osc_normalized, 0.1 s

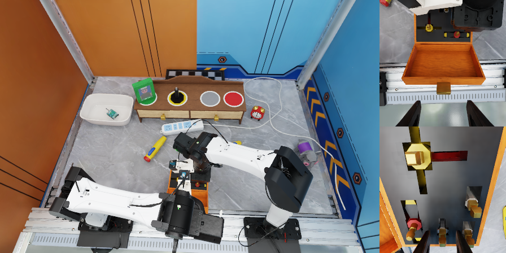R 167 -43 85, 1 0 -100, 100 -6 1, 31. L 17 10 203, 38 -1 -93, -4 -100 -1, 56. Camera -134 -26 905, 54 4 -84, 4 -100 -2

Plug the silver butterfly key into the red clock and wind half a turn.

[0.000, 0.000, 0.000, 0.000, 0.000, 0.000, 1.00, 0.000, 0.000, 0.000, 0.000, 0.000, 0.000, -0.20]
